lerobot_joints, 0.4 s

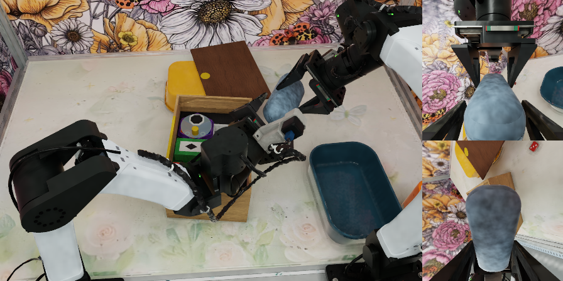R joints 9 86 85 -70 -39 47, 297 -149 250, 15 65 -74, -46 -62 -64, 61. L joints -67 100 49 53 -29 41, 264 -113 240, 79 -62 2, -46 -62 -64, 84. Camera -240 47 813, 61 -4 -79, -6 -100 0
{"right_j1.pos": 9.0, "right_j2.pos": 86.1, "right_j3.pos": 85.1, "right_j4.pos": -69.6, "right_j5.pos": -38.7, "right_j6.pos": 47.0, "right_grip.pos": 66, "left_j1.pos": -67.4, "left_j2.pos": 100.3, "left_j3.pos": 48.5, "left_j4.pos": 53.4, "left_j5.pos": -29.4, "left_j6.pos": 40.7, "left_grip.pos": 91}

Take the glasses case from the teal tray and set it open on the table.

{"right_j1.pos": 9.0, "right_j2.pos": 86.1, "right_j3.pos": 85.1, "right_j4.pos": -69.5, "right_j5.pos": -38.8, "right_j6.pos": 47.0, "right_grip.pos": 22, "left_j1.pos": -67.4, "left_j2.pos": 100.3, "left_j3.pos": 48.5, "left_j4.pos": 53.3, "left_j5.pos": -29.1, "left_j6.pos": 40.6, "left_grip.pos": 46}
